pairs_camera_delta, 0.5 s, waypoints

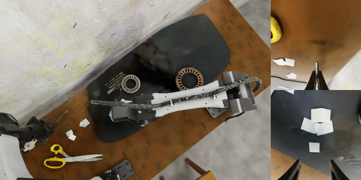R 26 97 713, 1 19 98, 34 -93 17, 52. L -358 158 705, 15 3 99, -74 -66 13, 6. Camera 764, 0 -18 -98

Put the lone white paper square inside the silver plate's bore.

R: position x=-1 y=+1 z=+8 rotation rx=+0.5 ry=+0.2 rz=-0.7 grip=+1 | L: position x=+0 y=+0 z=+7 grip=-6
